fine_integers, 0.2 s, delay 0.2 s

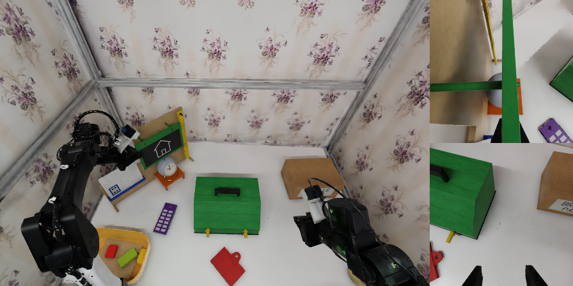R 226 -233 245, 67 22 -70, 31 -95 0, 37. L 445 328 260, 58 -58 -58, -71 -71 1, 8. Camera -55 17 851, 69 4 -72, 5 -100 -1
22636,-23281,24497,-27582,-4472,-11491,3735,44478,32828,26012,23227,-9552,11987,786

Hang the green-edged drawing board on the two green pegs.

22633,-23273,24496,-27568,-4458,-11502,3844,45417,33796,25906,23224,-9592,12002,0
